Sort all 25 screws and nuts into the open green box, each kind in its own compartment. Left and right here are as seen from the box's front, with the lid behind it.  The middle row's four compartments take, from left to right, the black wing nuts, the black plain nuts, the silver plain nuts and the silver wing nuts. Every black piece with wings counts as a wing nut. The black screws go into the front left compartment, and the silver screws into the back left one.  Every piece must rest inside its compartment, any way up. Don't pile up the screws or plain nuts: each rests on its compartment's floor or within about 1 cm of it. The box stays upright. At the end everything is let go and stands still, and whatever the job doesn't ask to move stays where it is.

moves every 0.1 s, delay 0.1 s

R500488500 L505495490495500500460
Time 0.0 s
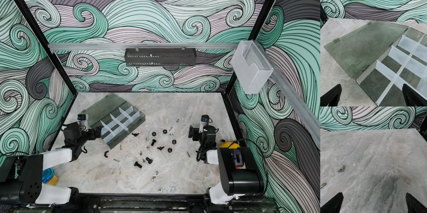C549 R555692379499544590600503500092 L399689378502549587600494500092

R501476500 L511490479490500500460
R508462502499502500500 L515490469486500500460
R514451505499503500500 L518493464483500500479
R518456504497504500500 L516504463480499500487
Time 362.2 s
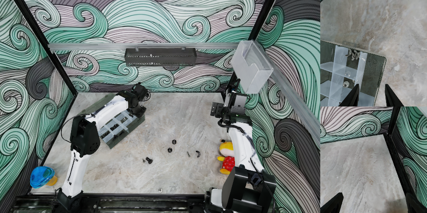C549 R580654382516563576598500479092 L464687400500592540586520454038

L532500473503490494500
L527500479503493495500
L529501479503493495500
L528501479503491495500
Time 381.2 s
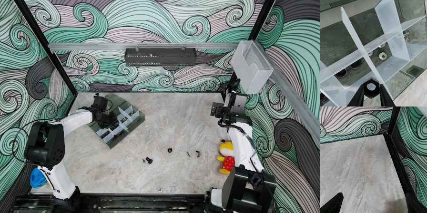C549 R580654382516563576598500479092 L430698388528589536585460533023

L500515499
L500514499497500501490
L499514499497500501490
L499514499497500501490
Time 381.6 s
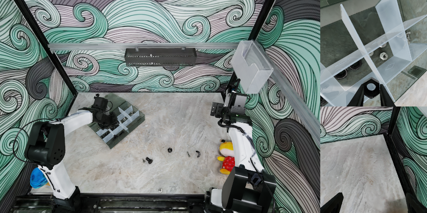C549 R580654382516563576598500479092 L430698388528589537585459533023

L499514499497500501490
L500514498497500501490
L500514498497500501490
L499513498497500501490
L499511499
L499510499
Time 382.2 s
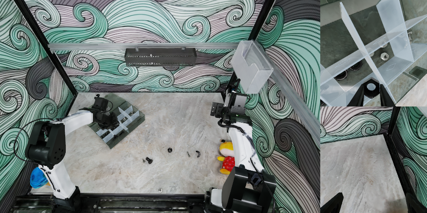C549 R580654382516563576598500479092 L430699388528589536585460533023

L499510498
L499510499
L500509499
L500509499
L499509499
L499509499
L499510499
L499509499
L499509499
L499510498
L500509498
L500509499
L500509499
L499512499
L499515499
L499518499
L499518498
L499515498
L499511499
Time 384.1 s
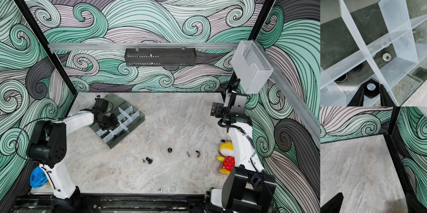C549 R580654382516563576598500479092 L430701388528589536585460533023

L499509499498500500514
L499510499498500500508
L500510498498500501506
L500510498
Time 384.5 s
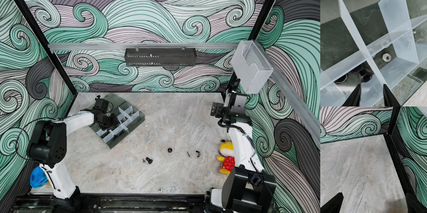C549 R580654382516563576598500479092 L431701388528589536585460533032

L500510497497500501500
L499510497497500501500
L499510497497500501500
L499510497497500501500
L499510497497500501500
L499510497497500501500
L499509497
